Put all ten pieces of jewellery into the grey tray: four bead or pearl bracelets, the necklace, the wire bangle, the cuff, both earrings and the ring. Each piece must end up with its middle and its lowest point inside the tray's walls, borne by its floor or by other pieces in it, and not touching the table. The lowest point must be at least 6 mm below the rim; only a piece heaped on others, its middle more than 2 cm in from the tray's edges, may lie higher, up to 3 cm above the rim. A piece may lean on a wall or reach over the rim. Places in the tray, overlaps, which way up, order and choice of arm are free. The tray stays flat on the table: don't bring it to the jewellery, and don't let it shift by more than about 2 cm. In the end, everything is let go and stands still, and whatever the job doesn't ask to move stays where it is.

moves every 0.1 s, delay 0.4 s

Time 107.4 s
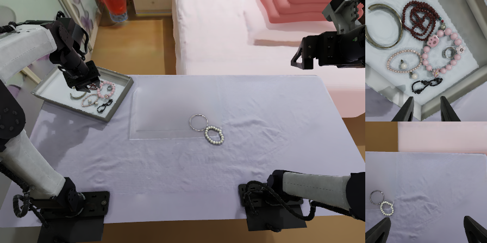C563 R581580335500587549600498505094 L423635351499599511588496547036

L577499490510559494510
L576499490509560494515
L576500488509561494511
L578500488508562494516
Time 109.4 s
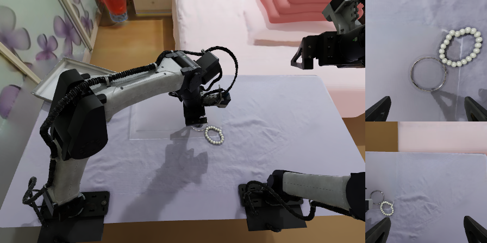C563 R581580335500587549600498505094 L517640328526596504507502400093

L507507500
L506501501
L504497502
L502497501
L501498501
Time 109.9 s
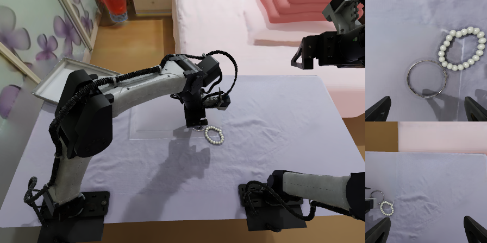C563 R581580335500587549600498505094 L518644328526597501506499400093

hold
hold
hold
hold
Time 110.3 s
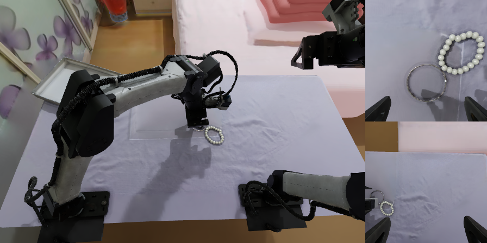C563 R581580335500587549600498505094 L519644328528596501506499400093

L501507501501500500500
L503514503502500499500
L503523502
L500533499
L496535496
L496531496498500503500
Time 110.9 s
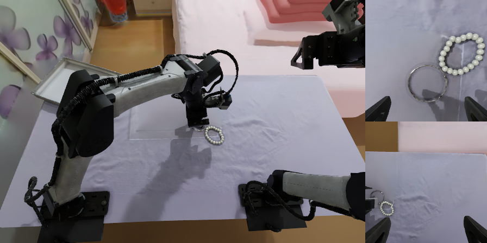C563 R581580335500587549600498505094 L520643328529596502506500400093

L497522496
L497516497
L496511496
L495511496
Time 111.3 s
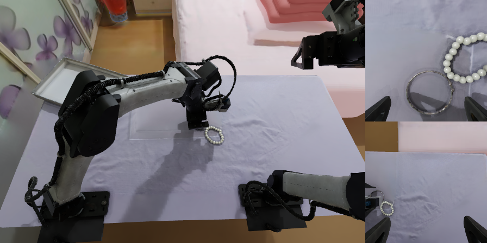C563 R581580335500587549600498505094 L520650329530595502506501400093

L495510495
L495509495
L495509495
L495509495
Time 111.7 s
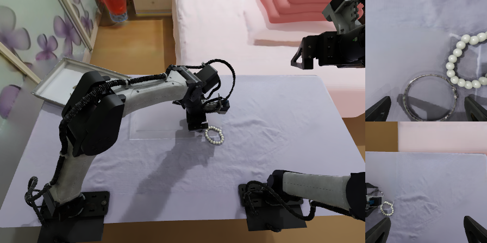C563 R581580335500587549600498505094 L520653329530595502506501400093

L496507496
L498504498
L498503498
L498502498
